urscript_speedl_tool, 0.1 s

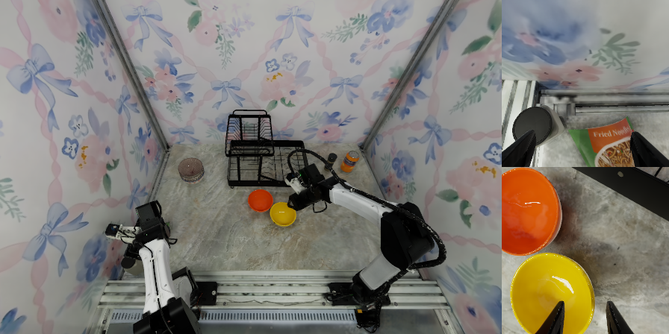R 181 789 441, -36 90 24, 83 19 52, 38. L -416 741 262, -75 65 9, 6 -7 100, 82. Camera 882, 0 78 63, 100 0 0

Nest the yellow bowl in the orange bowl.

speedl(in_tool([0.000, 0.000, 0.000, 0.01, 0.03, -0.02]), a=5) # right
rq_move(147) # right
speedl(in_tool([0.010, -0.073, 0.027, 0.26, 0.13, -0.16]), a=5) # left
rq_move(22) # left
